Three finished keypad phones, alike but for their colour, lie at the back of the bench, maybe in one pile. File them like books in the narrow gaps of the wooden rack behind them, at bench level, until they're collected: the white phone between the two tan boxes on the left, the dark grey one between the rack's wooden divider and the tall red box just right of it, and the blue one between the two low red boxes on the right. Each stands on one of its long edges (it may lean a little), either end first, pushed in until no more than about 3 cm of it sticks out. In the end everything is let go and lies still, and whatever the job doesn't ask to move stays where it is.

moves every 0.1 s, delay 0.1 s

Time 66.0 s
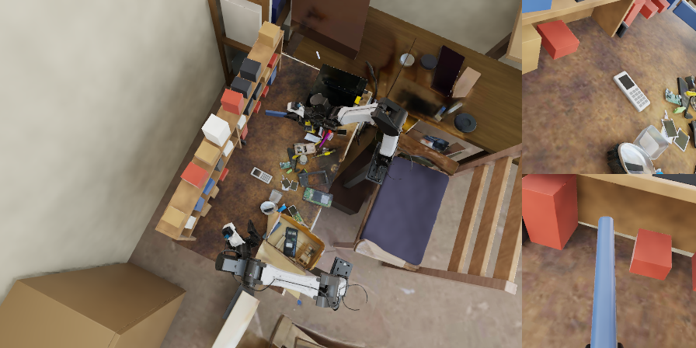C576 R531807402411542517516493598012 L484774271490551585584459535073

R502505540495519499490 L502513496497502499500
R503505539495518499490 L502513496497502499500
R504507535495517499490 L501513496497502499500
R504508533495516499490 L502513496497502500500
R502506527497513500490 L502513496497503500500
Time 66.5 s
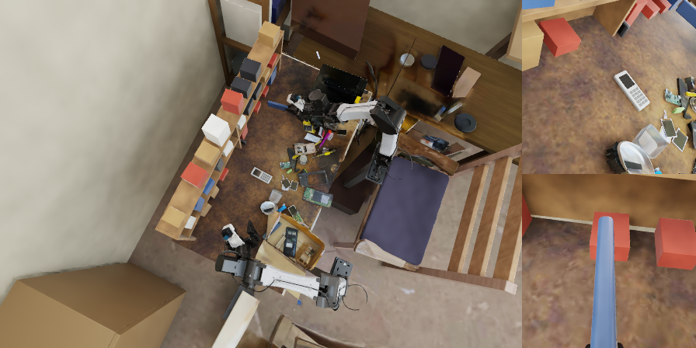C576 R533808411417547530533498594012 L484775270490551585583458536073

R501504525498511501490 L502513496497503500500
R500503524499510501490 L501513496497503500500
R499502524499509501490 L501513496497503500500
R499501524499509502490 L501513496497503500500
R498499518500506503490 L501513496497503500500
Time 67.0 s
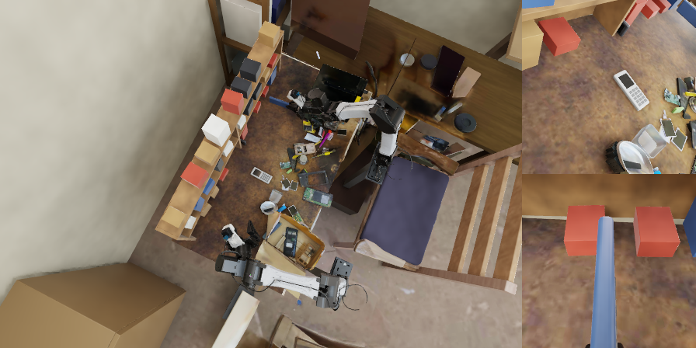C576 R535810416421549536542501591012 L484774270490551585583457536073

R496497512501504504490 L501513496497503500500
R495497509502503504490 L501514496497503500500
R495497510502502504490 L501514496497503500500
R496497510502503504490 L501514496497503500500
R496497511502503504490 L501514496497503500500
R496497510502503504490 L500514496497503500500
R496497510502503504490 L500514496497503501500
R496497510502503504490 L500513497498502501500
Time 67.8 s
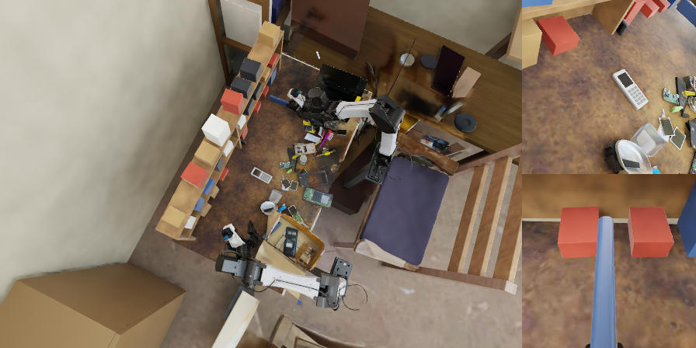C576 R535809417421549537543501590012 L485774270490552585583457535073

R496497510502503504490 L499514497498502500500
R496497510502503504490 L499514497498502500500
R496498510502503504490 L499514497498502500500
R496499509502502503490 L499514497498502500500
R498500507 L499514497498502500500
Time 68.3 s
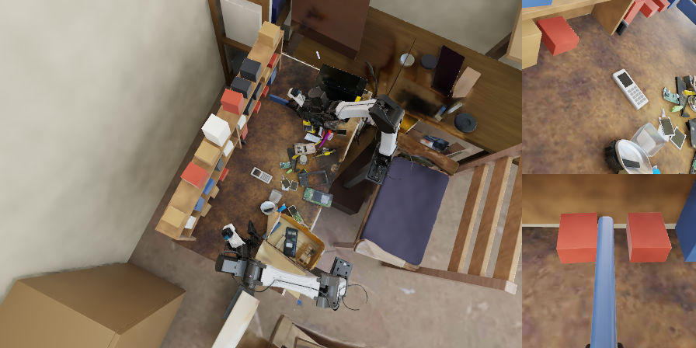C576 R534809417420547538544501590012 L485774270490552585583458535073

R498499506 L499514497
R498498506 L500513498
R499498506 L501509498
R499498506 L502504499
R499499506 L502502499
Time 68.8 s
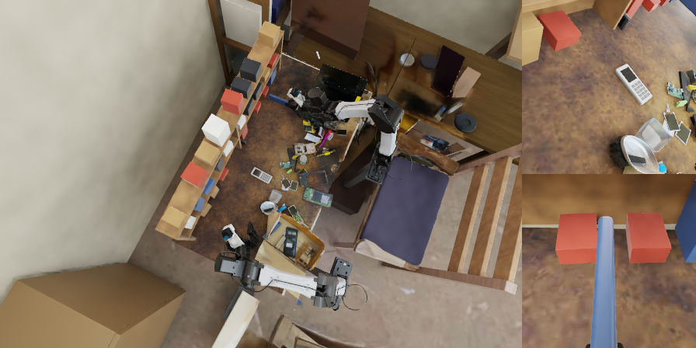C576 R534809417420547538544501590012 L484777269492553585584459534073

R499499506 L502502500
R499499506 L501502500
R499499506 L501502500
R499499506 L501502500
R499499505 L501502500
R499499504 L501502500
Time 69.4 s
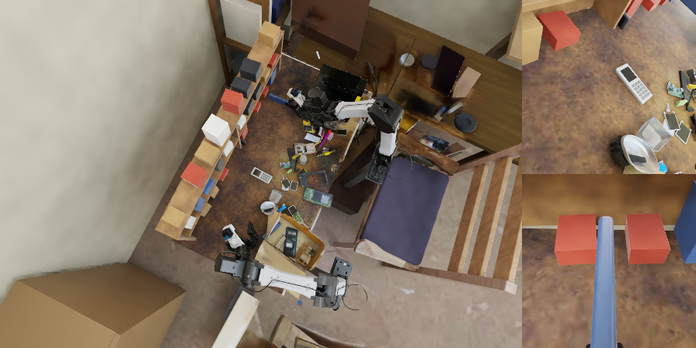C576 R534809418420546539544501590012 L484777269492553585584459534073

R498497503 L501502500
R498497502 L501502500
R498497502 L501502500
R498497502 L501502500
R498497502 L501502500
R498497502 L501502500
R499497502
R499498501
hold
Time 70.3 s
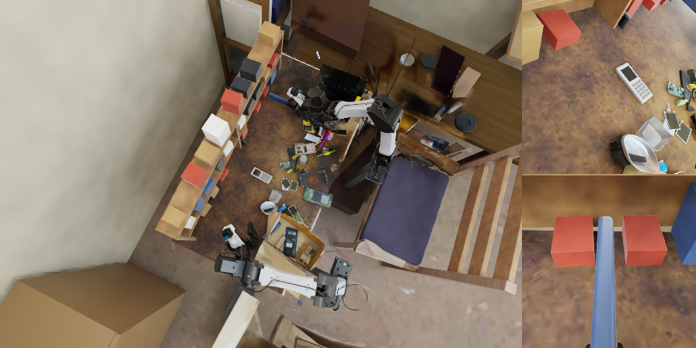C576 R533809419420546539545501589012 L484777269492553584584459534073

hold
hold
hold
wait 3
R494498501500500501490
R489496502500501502490
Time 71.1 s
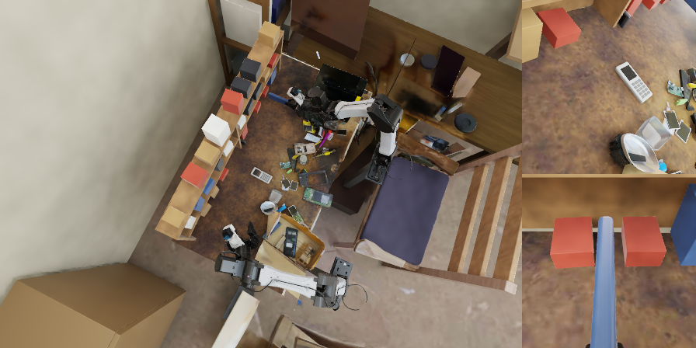C576 R533809419420546540545501589012 L484778269492553584584458534073

R480499505501501503490
R476504507502501504490
R470514509501500503490
R468521508
R465524508
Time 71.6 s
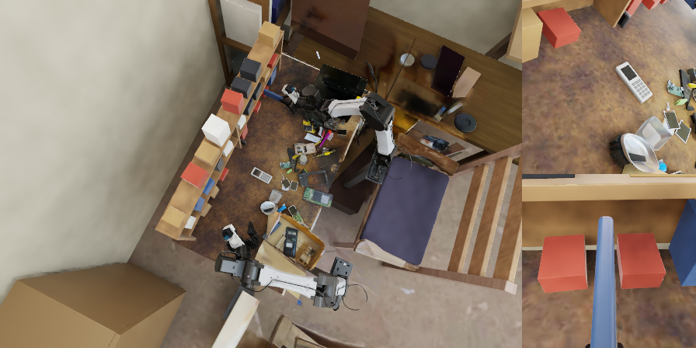C576 R525811424420542542547501588012 L484778269492553584584458534073

R465523509
R475515504
R479516503
R482517501
R481517502
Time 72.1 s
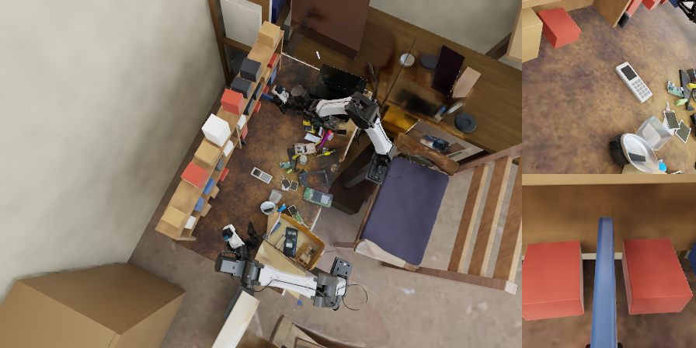C576 R514819429419541542547502588012 L484778269492553584584458535074

R483518501
R485515500500498500490
R488509500
R491509499
R494509498501498500490
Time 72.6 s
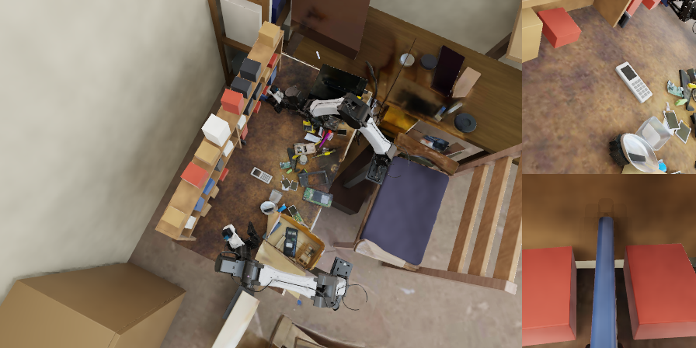C576 R509824432419540542547502588012 L484778269492553584584458535074

R495510498
R497511497
R499511497499498498490
R500510497
R500507497
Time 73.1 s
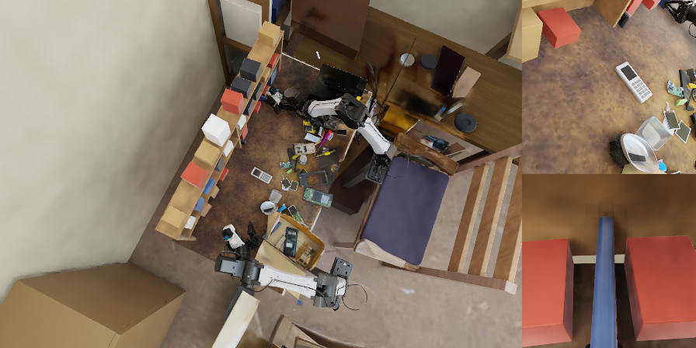C576 R508828433419540542547502588012 L484778269492553584584458535074

R499507496
R499506496
R499505495
R499504496
R499504495
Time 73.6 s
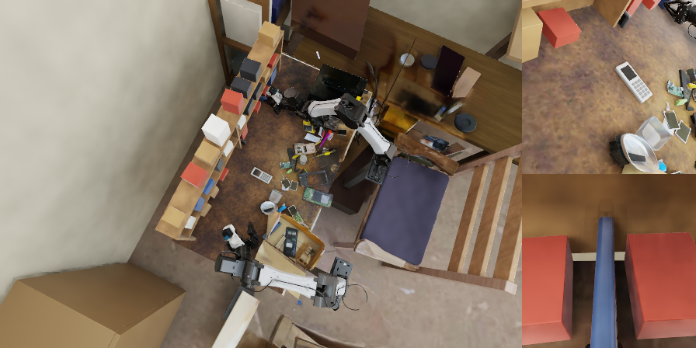C576 R508829433419541542547502588012 L484778269492553584584458535074

R499504495
R498504495
R499504496
R499504496
R499504496
R499504495
R498504495
R499504496
R499504496500499499540
R499504497500499499540
R500504497499499499531
R501506497
R501508496499499497500
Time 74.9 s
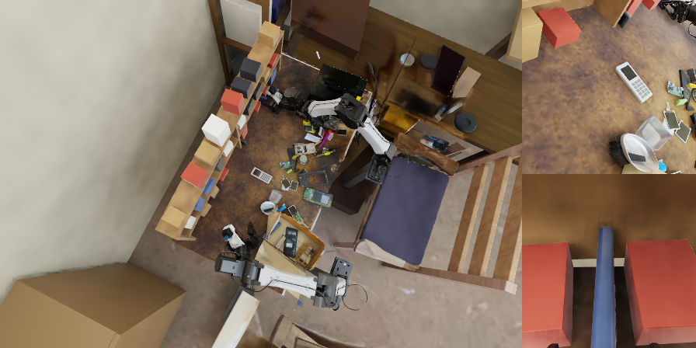C576 R507827433418539543547501588052 L484778269492553584584458535074

R501509496499499497500
R502509496499499497500
R502510496499499497500
R505505491499497497500
R509500485499495496500
R522490485499496495500
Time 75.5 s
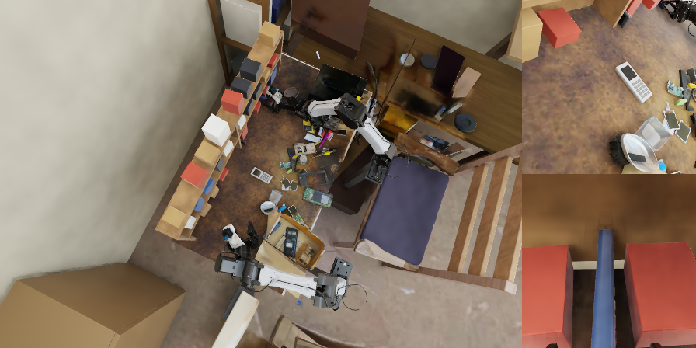C576 R507827433418539542547501588052 L484778269492553584584458535074

R533478485498497495500
R538456484498498496500
R539442484498499496500
R538444474497499493500
R535454463494499490500
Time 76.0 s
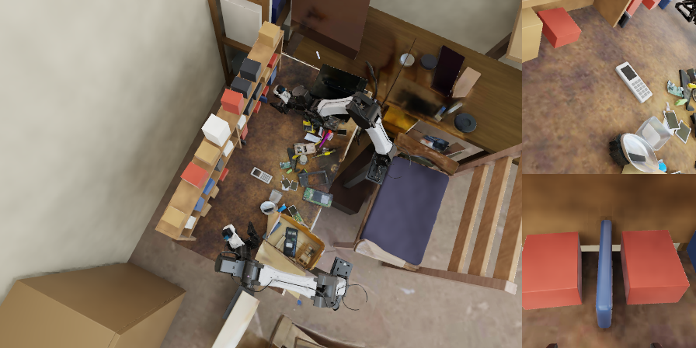C576 R518816428419543541546502589052 L484778269492553584584458535074

R529477453493500487500
R523495446491502485500
R518510450491502485500
R516516452492504485500
R516513456493506486500
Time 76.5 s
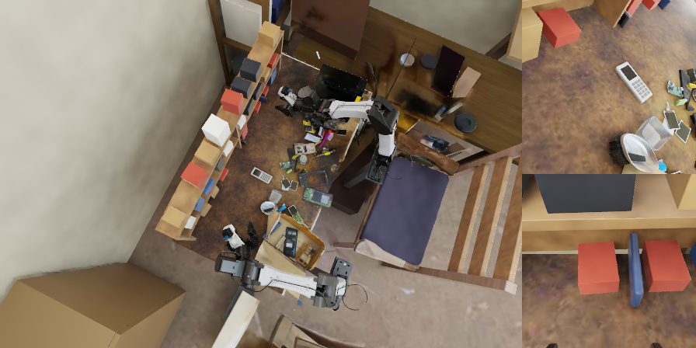C576 R523802413422549539545502589052 L484778269492553584584458535074

R515508457494507487500
R511501454496506489500
R510496455497506490500
R509492459498507491500
R507492459498506491500
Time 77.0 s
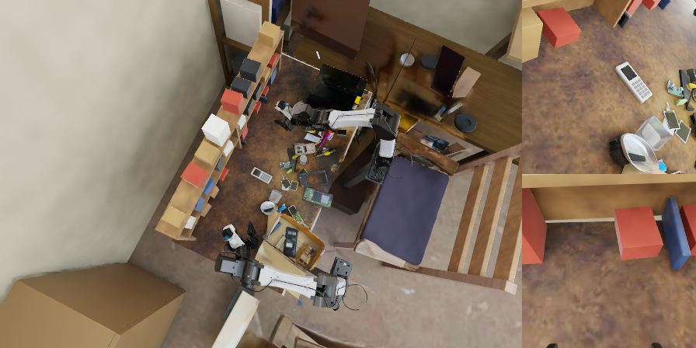C576 R523804395429559538548501587052 L484778269492553584584458535074

R507493459497505491500
R508497457497505490500
R511500471498504491500
R512504470498504490500
R512509468498504488500
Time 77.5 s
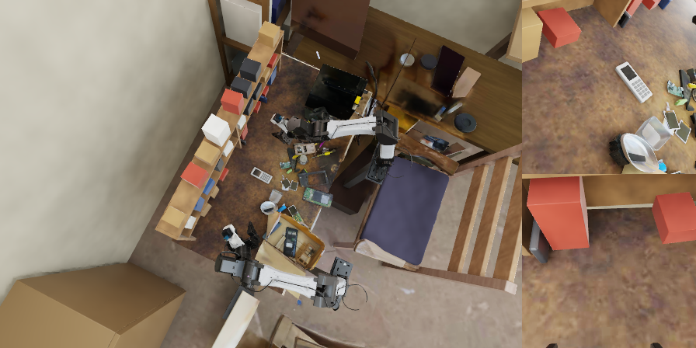C576 R520801378433564538550501587052 L484778269492553584584458535074

R511511462498504487500
R510513468498503488500
R513519467498503486500
R515520468499504485500
R513516463499504485500
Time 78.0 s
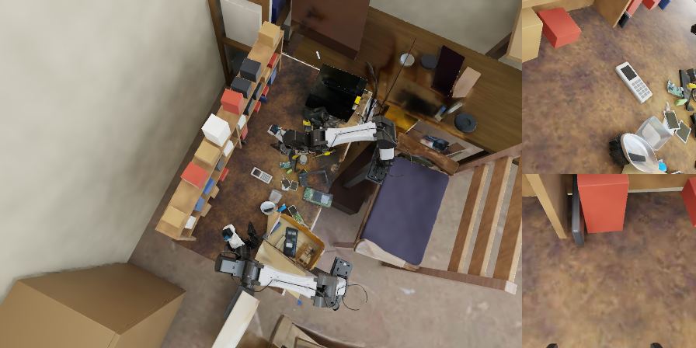C576 R518800364436568536550501586052 L484778269492553584584458535074

R514514471500503487500
R513512470500502488500
R513511471500503488500
R509509465500503489500
R511509471501502489500
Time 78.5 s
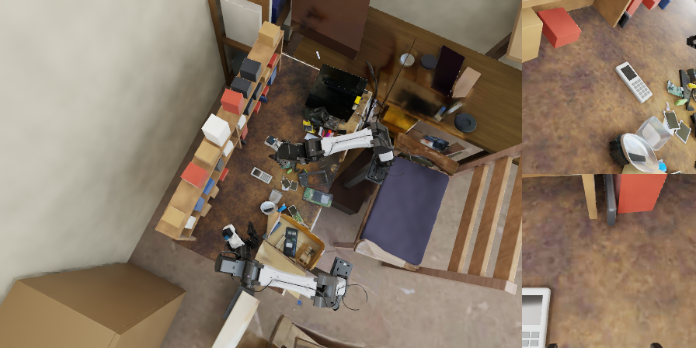C576 R515799350440573534551501586052 L484778269492553584584458535074

R512516469501501488500
R512522471501502487500
R510525470500502487500
R512531473500501487500
R515532479500501487500
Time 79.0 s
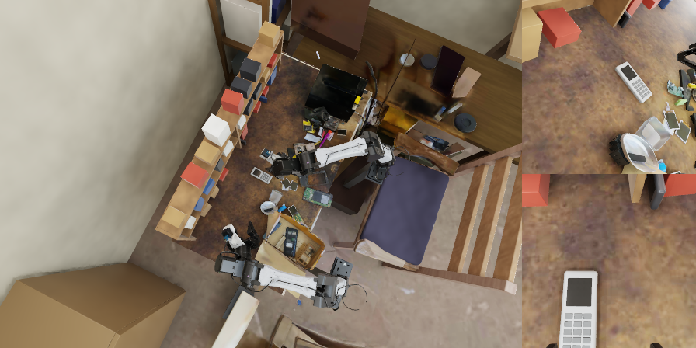C576 R512801335443576530550503587052 L484778269492553584584458535074

R515530486501501488500
R514526490501501490500
R513522490501500491500
R513519491501500491500
R513517492501500492500
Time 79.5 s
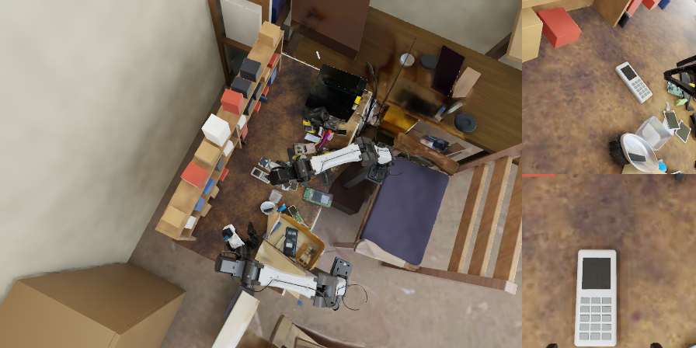C576 R512808329447579529550502586052 L484778269492553584584458535074

R511516494501499493500
R510515495501499493500
R507515495501499494500
R505515494500499495500
R507514495500499495500
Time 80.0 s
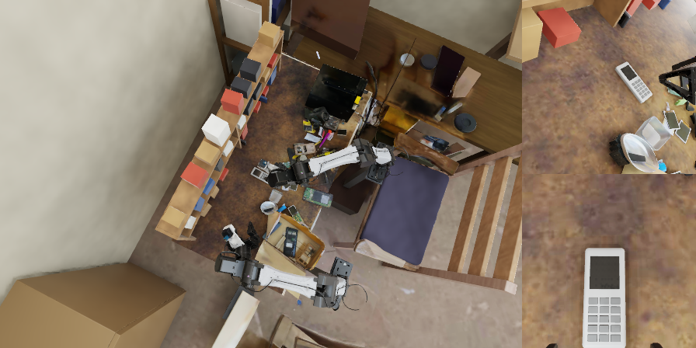C576 R511810327447580529550502586052 L484778269492553584584458535074

R508511496501499495500
R509509496501499495500
R510510497501499495500
R510510497501499495500
R511510497501499494500
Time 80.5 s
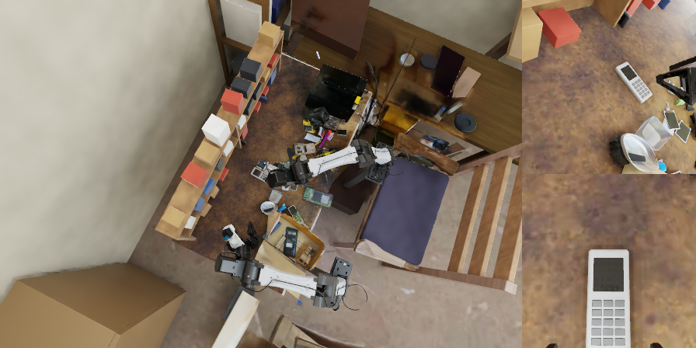C576 R510810327446579528550503586052 L484778269492553584584458535074

R512511497501499494500
R512511497501499494500
R512511497501499494500
R512511498502499493500
R512511498502499493500
R513511498502499493500
R513512498502499493500
R513512498502499493500
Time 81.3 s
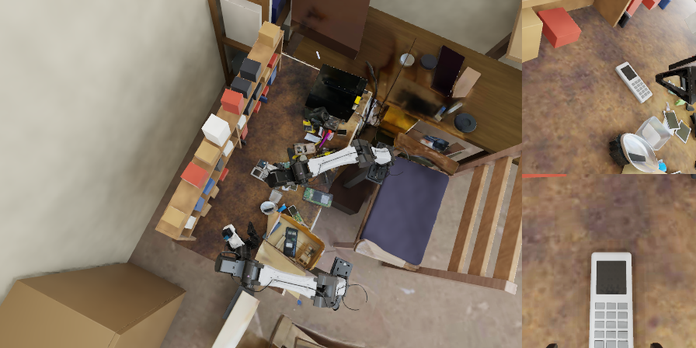C576 R509810327446579528550504586052 L484778269492553584584458535074

R513523497502499492522
R513534495501499491522
R503541501501501493512
R496544507501503495500
R497536508501503496500
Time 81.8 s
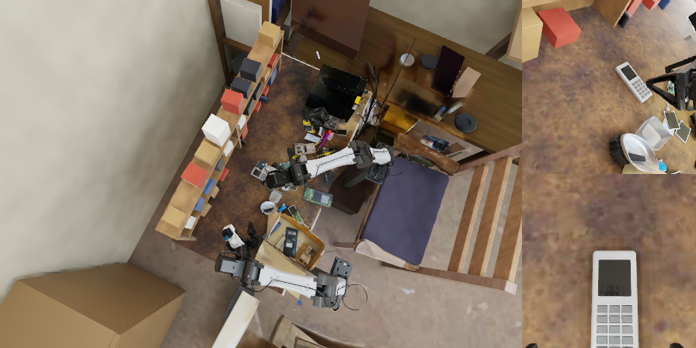C576 R508815326446579528550503586074 L484778269492553584584458535074

R496528506501501497500
R494519506
R493517505501499499500
R498521505501499497500
R504524506502498495500
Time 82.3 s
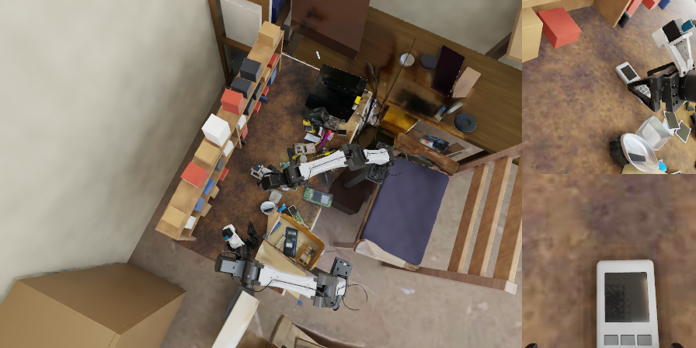C576 R503824327445578528552505585074 L484778269492553584584458535074

R507523506503498493500
R508523506503498493500
R510521506503498492500
R512518503503498492500
R515516501502499492500
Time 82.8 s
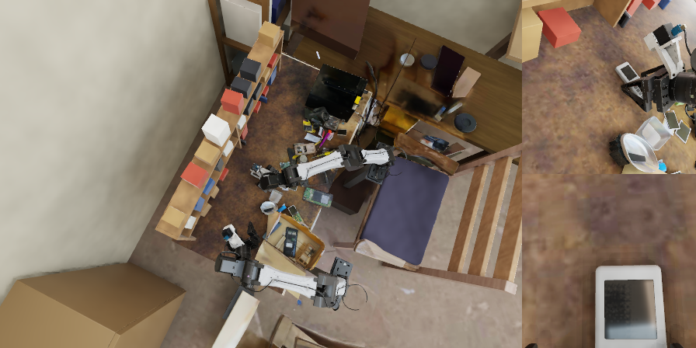C576 R501828327445578528551505586074 L484778269492553584584458535074

R516515500502499491500
R516515500502499491500
R516515501502499492500
R515515502502499492500
R515515502502499492500
R515515502502499492500
R516515501502499492500
R515515502502499492500
R515514502502499492500
R515514503502499492500
R515514502502499492500
R514514502502499492500
R514514502502499492500
R514513502502499493500
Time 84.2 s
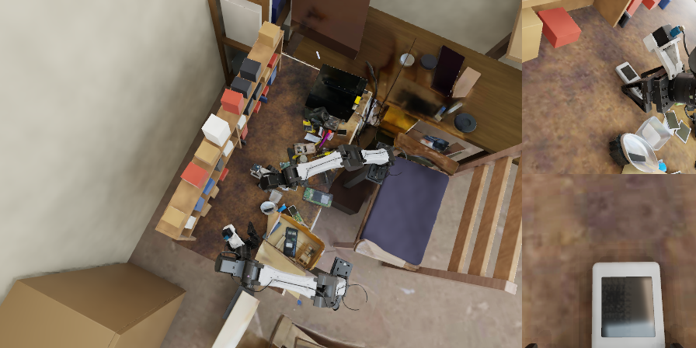C576 R502828327446579529551504586074 L484778269492553584584458535074

R513513502502499493500
R513513502502499493500
R513513502502499493500
R513513502502499493500
R513513502502499493500
R512512502502500494500
R509510502501500495500
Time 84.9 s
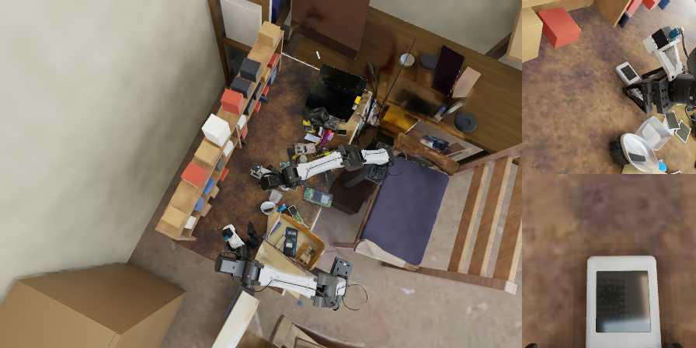C576 R504830328448580529551502586074 L484778269492553584584458535074

R506506501501500497500
R503504500
R502503500
R502503500
R502502500
R502502500
R502503500
R502503500
R502502500
R502502500
R502502500
R502502500
R502502500500500499460 L500500500500500500478
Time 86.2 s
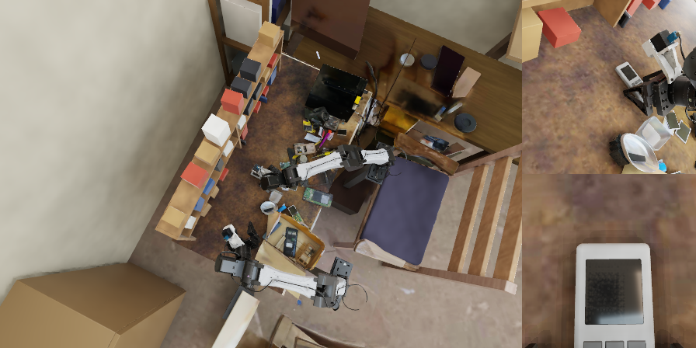C576 R505831328450581530551501586074 L484778269492553584584458535074

R502502500500500499460 L500500500500500500478
R501502500500500499460 L500500500500500500488
R501502500500500499460
R501502500500500499460
R501502500500500499460
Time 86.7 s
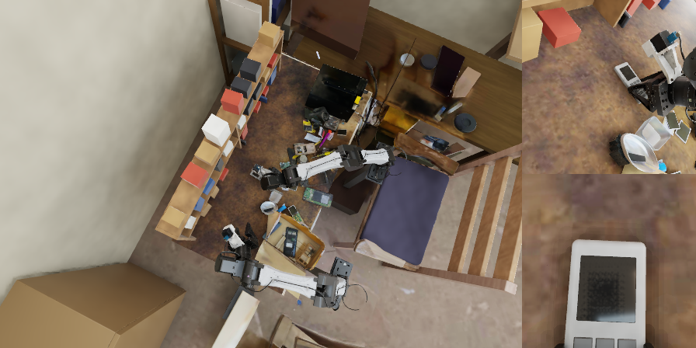C576 R505831328450582530551500586044 L484778269492553584584458535052

R501491497503496501490 L502500505500501499500
R502480495506493503490 L505499510501502498500
R501465494509487506490 L506499513502504498500
R501451494512482508490 L507499516504505497500
R497451495510485508490 L506499514504505497500
R488441501510483513490 L506498514505505497500
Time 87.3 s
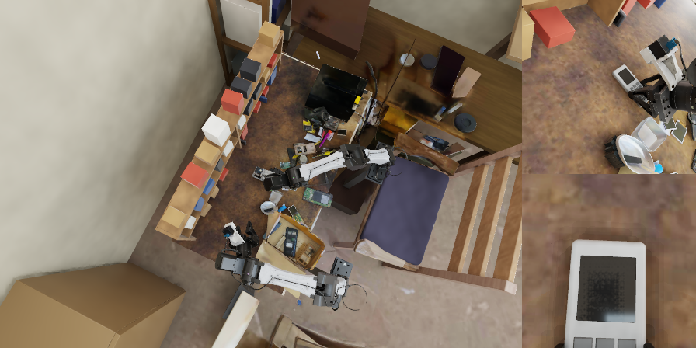C576 R509830328449581529541493591044 L486778271494553585584457532052

R481433506511481517490 L506496515505505497500
R483431506512477518490 L507494518505506498500
R481428501512475519490 L508494520505506498500
R481428499511474519490 L508495520505506497500
R482431497511473518490 L507496518505506497500
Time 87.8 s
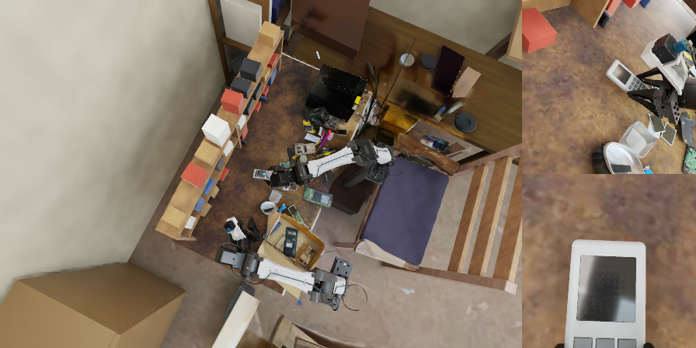C576 R510821329438574525516482597044 L488779277500550587585454526052

R484432496511473518490 L506496518505506497500
R485432496511473519490 L507496518504506497500
R486431496512473520490 L508496518504506497500
R486429496512473521490 L509496518504506496500
R487432496512473521490 L509497518504506496500
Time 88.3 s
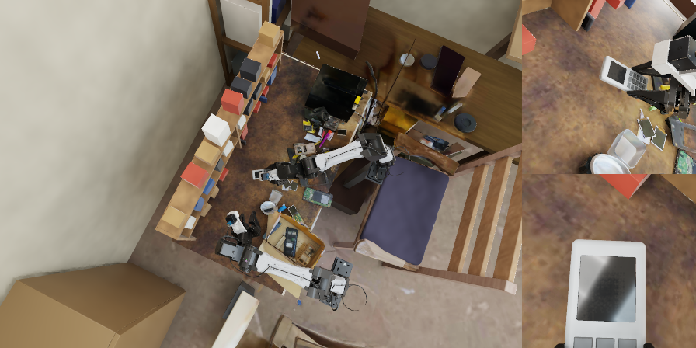C576 R509811330427567512487468594044 L490779283506547588586452520052

R488436496512472521490 L509497517504506496500
R491442497512472521490 L509497517504506496500
R492445496512472521490 L509497517504506496500
R494447495512472521490 L509497518504506496500
R494445494512471521490 L509497518504506496500
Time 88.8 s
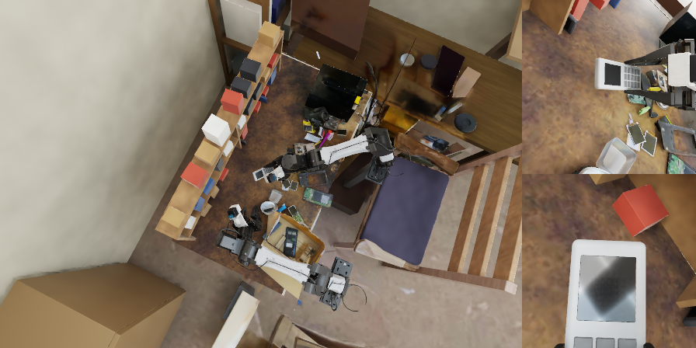C576 R509805332420560497462453580044 L493779288513545589586450513052

R494444494512471521490 L509497518504506496500
R495444494513471521490 L509497517504506496500
R495442494513471522490 L509497517505506496500
R496441494513471522490 L509497517505506496500
R496445494512471521490 L509497517504506496500
